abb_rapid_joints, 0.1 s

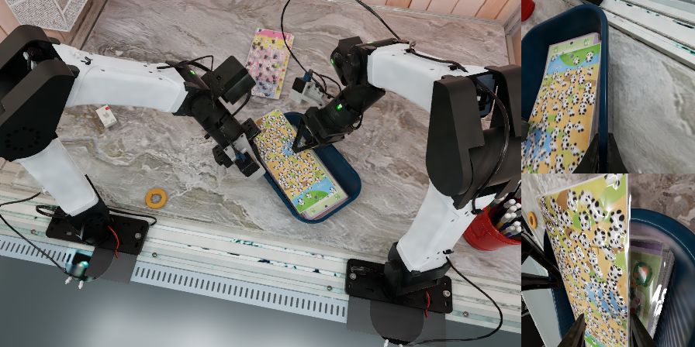R joints 25 105 70 -60 -37 -18, 235 -82 72, -31 52 -79, 56 -57 -60, 41. L joints -42 96 53 -27 41 94, 172 -2 61, -27 -65 -71, -65 66 -37, 8. Camera -145 -60 725, 42 8 -91, 18 -98 0
T_ROB_R: MoveAbsJ [25.2,104.7,70.0,-59.7,-37.2,-18.2], vmax, fine, tool0;
T_ROB_R: g_MoveTo 40.7;
T_ROB_L: MoveAbsJ [-42.3,96.0,52.7,-27.2,41.4,94.0], vmax, fine, tool0;
T_ROB_L: g_MoveTo 7.5;

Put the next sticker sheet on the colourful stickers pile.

T_ROB_R: MoveAbsJ [23.2,103.3,69.6,-61.2,-44.5,-18.8], vmax, fine, tool0;
T_ROB_R: g_MoveTo 41.6;
T_ROB_L: MoveAbsJ [-41.8,96.3,52.1,-24.8,38.5,91.8], vmax, fine, tool0;
T_ROB_L: g_MoveTo 0.0;
